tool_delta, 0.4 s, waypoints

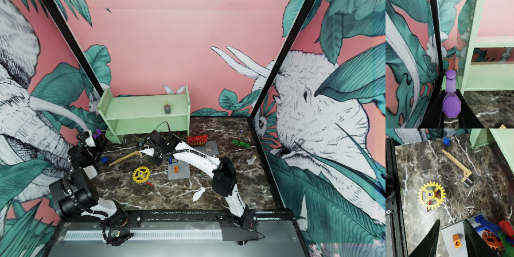R -204 712 367, -53 83 16, 25 -3 97, 40. L -533 689 491, -9 9 99, 100 0 9, 17. Camera 891, 2 77 63, 100 -2 0

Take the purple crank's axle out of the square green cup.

R499501500500500499501 L526495471501500489483
